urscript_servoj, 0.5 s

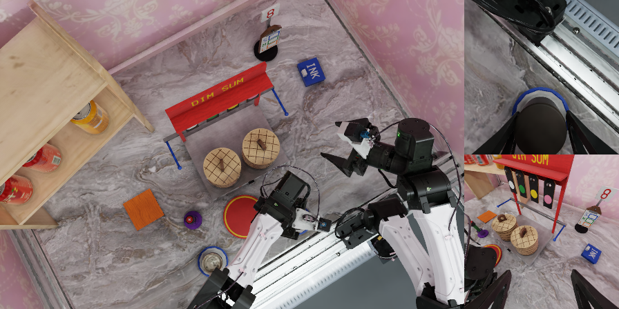R joints -17 41 44 -45 -41 -31, 234 -263 246, 74 45 -49, 53 -85 1, 79. L joints -66 123 86 -42 29 68, 106 -125 33, -37 -35 -86, -69 73 0, 62. Camera 186 39 1144, 15 -9 -98, -51 -86 0
servoj([-0.3028, 0.7071, 0.7656, -0.7838, -0.7148, -0.5411]) # right
rq_move(40) # right
servoj([-1.1461, 2.1490, 1.4981, -0.7331, 0.5050, 1.1824]) # left
rq_move(88) # left

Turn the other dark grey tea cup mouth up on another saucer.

rq_move(39) # right
servoj([-1.0875, 2.0625, 1.5721, -0.8807, 0.5961, 1.1181]) # left
rq_move(140) # left
